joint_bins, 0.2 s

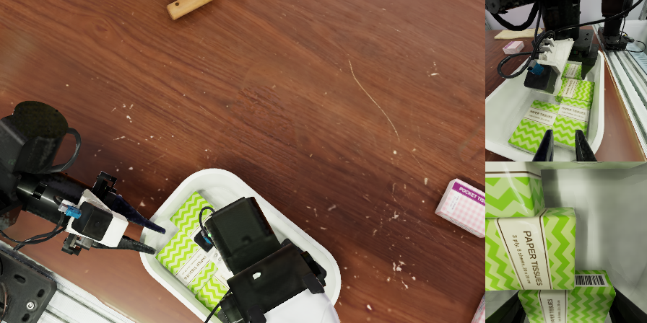R joints 58 105 65 -53 2 -20, 161 -51 26, -2 -8 -100, 98 -22 -1, 73. L joints -12 64 6 11 66 49, 147 118 78, 8 -95 -31, -100 -7 -6, 20. Camera 161 -7 774, 18 10 -98, 49 -87 0

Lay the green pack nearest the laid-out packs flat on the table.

128 128 128 129 128 128 157 129 128 128 126 129 129 53
